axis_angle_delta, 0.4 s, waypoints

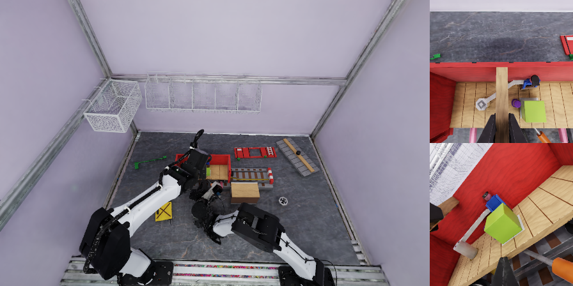R 354 111 89, 100 3 -1, 2 -71 -71, 0. L 383 141 174, 70 1 -71, 2 -100 0, 12. Camera -51 50 859, 64 1 -77, 3 -100 1

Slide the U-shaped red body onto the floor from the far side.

right gripper: 0.0
left position: 0.1 0.0 0.0; rotation: 0.20 -0.97 0.14 0.3; gripper: 3.7
